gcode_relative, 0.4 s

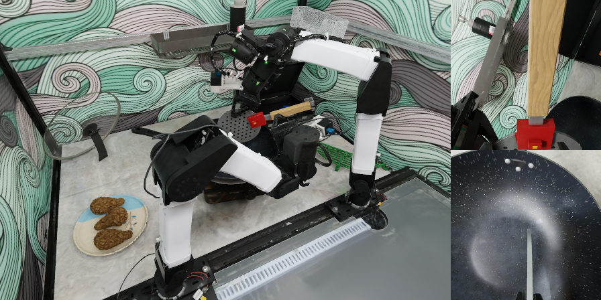R 295 -10 261, 26 38 -89, 90 -42 8, 4. L 183 -98 263, 95 -30 3, -8 -37 -93, 43. Camera -291 292 665, 70 -32 -64, -42 -91 -1

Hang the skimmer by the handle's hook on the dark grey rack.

T1 G91 G1 X0.0 Y0.0 Z0.0 A0.0 B0.0 C0.0 S0.0
T2 G91 G1 X-0.4 Y-0.1 Z-0.5 A0.0 B0.0 C0.0 S42.9
